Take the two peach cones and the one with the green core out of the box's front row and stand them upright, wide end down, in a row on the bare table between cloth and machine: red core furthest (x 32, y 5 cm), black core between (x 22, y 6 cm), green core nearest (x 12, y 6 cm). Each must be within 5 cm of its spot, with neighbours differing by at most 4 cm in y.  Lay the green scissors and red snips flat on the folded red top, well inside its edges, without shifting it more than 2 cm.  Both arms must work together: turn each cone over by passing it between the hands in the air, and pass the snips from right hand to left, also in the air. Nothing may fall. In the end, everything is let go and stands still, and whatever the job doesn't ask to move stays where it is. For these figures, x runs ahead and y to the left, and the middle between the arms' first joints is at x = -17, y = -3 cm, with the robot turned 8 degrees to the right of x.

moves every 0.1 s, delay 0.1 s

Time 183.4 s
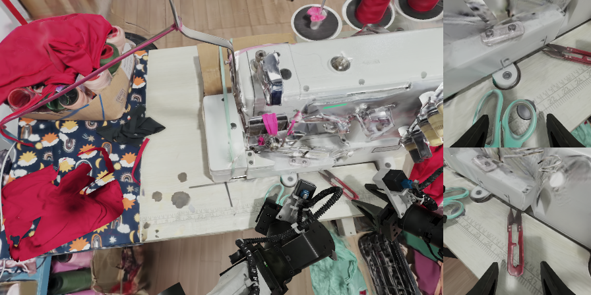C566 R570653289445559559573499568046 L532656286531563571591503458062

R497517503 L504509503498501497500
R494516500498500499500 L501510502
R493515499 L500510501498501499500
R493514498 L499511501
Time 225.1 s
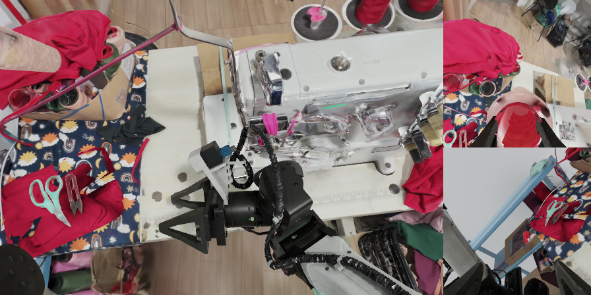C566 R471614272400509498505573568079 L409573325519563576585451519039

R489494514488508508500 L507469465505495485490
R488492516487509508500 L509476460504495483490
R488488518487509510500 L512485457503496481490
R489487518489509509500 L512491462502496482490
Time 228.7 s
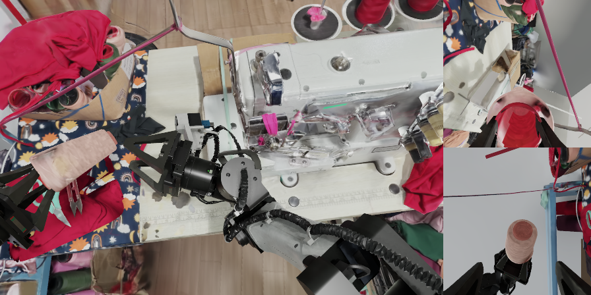C566 R456605294405483526481598492079 L428600286537536586497408540039

R500498499
hold
R500502499
R500502499
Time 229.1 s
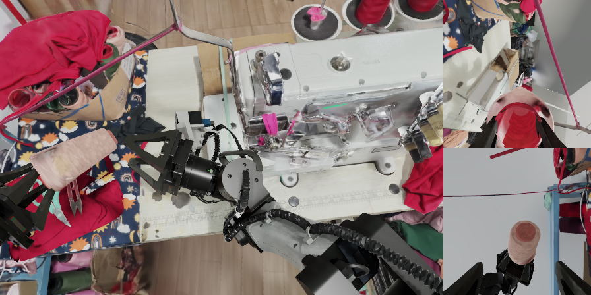C566 R456604295405481526479598494079 L428600286537535586496408539039

R500502500
R500502499
R500502499
R500502499
R500502499
R500502499
R490501504499500499500 L499498500
R481499507499501499500 L499497500
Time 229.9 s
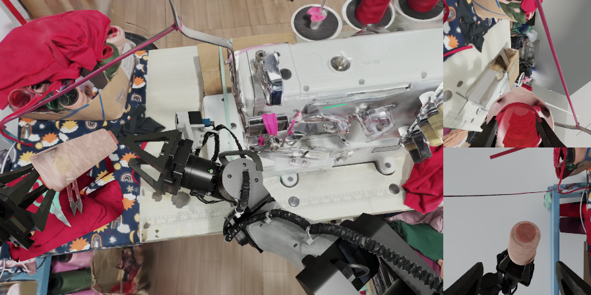C566 R456604295405481526479598494079 L428600286538535586496408540039

R481500508 L498497500
R481501508498502498500 L498497500
R485503509498503497500 L497497500
R485503509498503497500 L497497501
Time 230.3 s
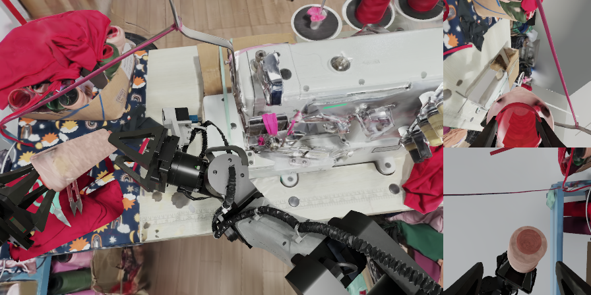C566 R450602295405480524478597494079 L428600285538535586495409540039

R486503508499502498500 L497497501
R489505508499502498500 L497498501
R490505507499502498500 L497500501
R491504507499502498500 L498500501
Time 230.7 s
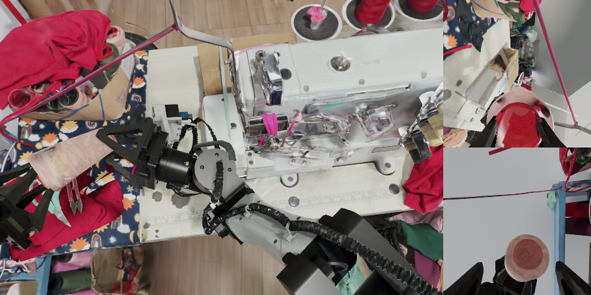C566 R446601296405480524478597493079 L428599285538535586496408540039

R490502506 L497500501
R490502506 L498501501
R493504505500502498460 L498501501
R496505505500502497460 L498502500
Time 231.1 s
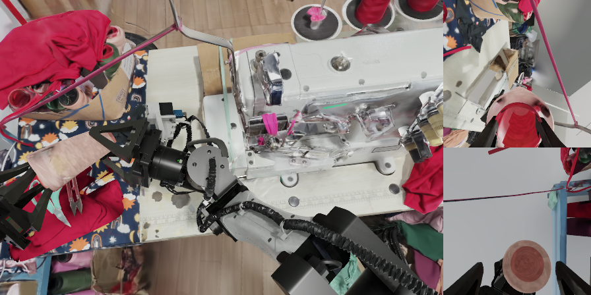C566 R443600297405480524478597493070 L428598285537535586497408539039

R498505505500502497460 L499502500
R499502504501503499460 L498504500
R500501504501503499463 L499503500
R500500504501503499463 L499503500
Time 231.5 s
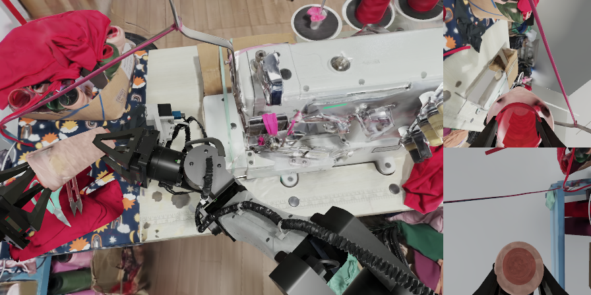C566 R443602297405482524479597491038 L428598285538535586497408539039

R500500504501502499463 L499502500
R500500504
R500499504
R501499504
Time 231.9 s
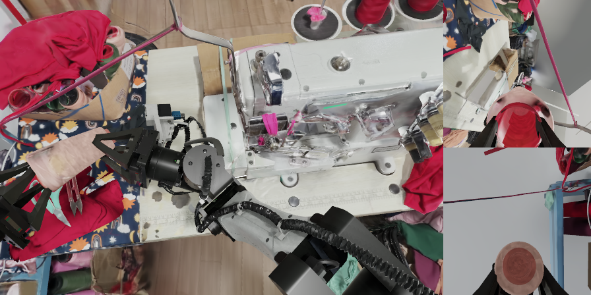C566 R442602297405483524480598491038 L427598286538535586496408539039

R501499503
R501499503
R501499503
R501499503
R501499503
R500499502
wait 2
R501499502
hold
R500500499501500500490 L500501500500500500540
R499500496502498500490 L500501500500500500540
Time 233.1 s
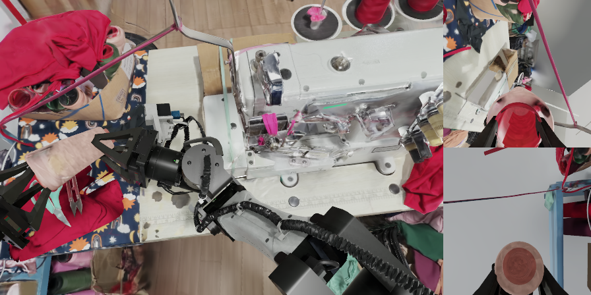C566 R442602297405483525480598492038 L427598286537535586496408539042

R508506506503500497490 L501501500500500500535
R517511512503500495490
R521514515503500495490
R515518510503501489490 L494501507495498504500
